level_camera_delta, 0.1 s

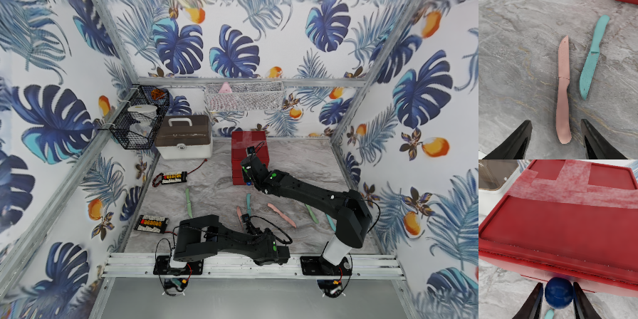R 53 665 497, -15 57 81, 97 -5 22, 31. L 30 812 244, -24 74 63, 94 2 33, 56. Camera 862, 0 77 63, 100 0 0

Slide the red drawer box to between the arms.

R500498500501501501526 L500520519500499500499
